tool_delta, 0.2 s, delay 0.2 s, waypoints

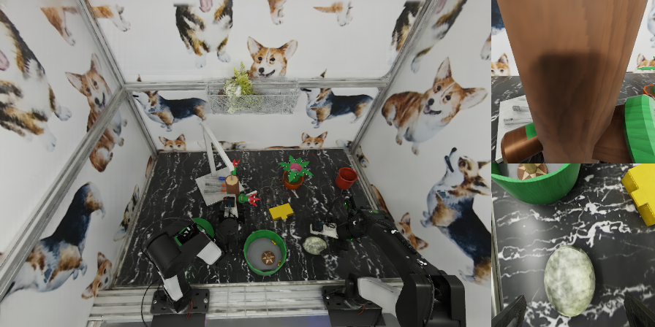R 289 805 315, -50 86 10, 13 -4 99, 93. L -56 759 462, 5 7 100, 100 -1 -5, 50. Camera 893, -1 75 66, 100 1 0

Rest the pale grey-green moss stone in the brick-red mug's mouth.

R497494502504498502501 L500501499500500500489
